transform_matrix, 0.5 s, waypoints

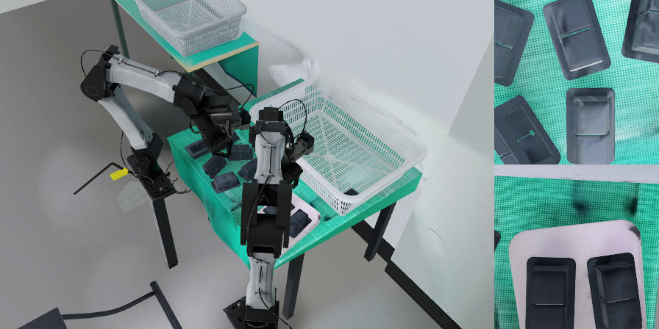R 265 -53 179, 41 -1 -91, 10 -99 6, 46. L 194 165 149, 36 -4 -93, -16 -99 -2, 47. Camera -263 -656 1124, 37 56 -74, 84 -55 0
right matrix: 0.908 0.100 0.408 0.265 0.116 -0.993 -0.014 -0.053 0.404 0.060 -0.913 0.179; gripper: 0.046
left matrix: 0.920 -0.162 0.357 0.194 -0.158 -0.987 -0.042 0.165 0.359 -0.017 -0.933 0.149; gripper: 0.047

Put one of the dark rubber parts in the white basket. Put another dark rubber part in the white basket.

right matrix: 0.900 0.064 0.430 0.210 0.064 -0.998 0.015 -0.039 0.430 0.014 -0.903 0.158; gripper: 0.047
left matrix: 0.898 -0.150 0.414 0.139 -0.141 -0.989 -0.051 0.163 0.417 -0.013 -0.909 0.126
